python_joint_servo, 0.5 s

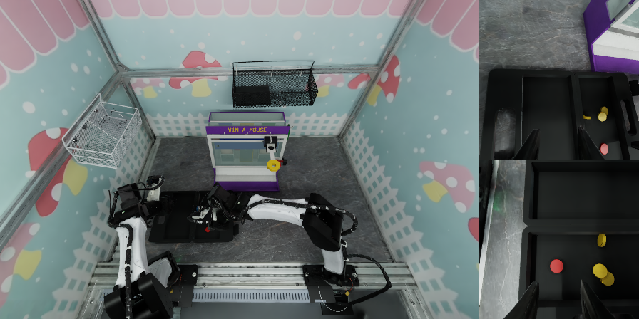R joints 65 114 82 -26 -15 -22, 176 161 85, 0 59 -81, 100 1 1, 39. L joints 26 54 39 -44 32 16, 244 329 139, 63 -28 -72, -7 -95 30, 37. Camera -126 37 881, 62 1 -78, 0 -100 -1
right.servo_j([1.129, 1.981, 1.433, -0.447, -0.254, -0.384])
right.gripper.move(0.039)
left.servo_j([0.462, 0.941, 0.683, -0.772, 0.558, 0.287])
left.gripper.move(0.037)

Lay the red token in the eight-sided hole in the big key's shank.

right.servo_j([1.125, 1.986, 1.437, -0.458, -0.271, -0.391])
right.gripper.move(0.038)
left.servo_j([0.794, 1.149, 0.609, -0.607, 0.831, 0.538])
left.gripper.move(0.036)
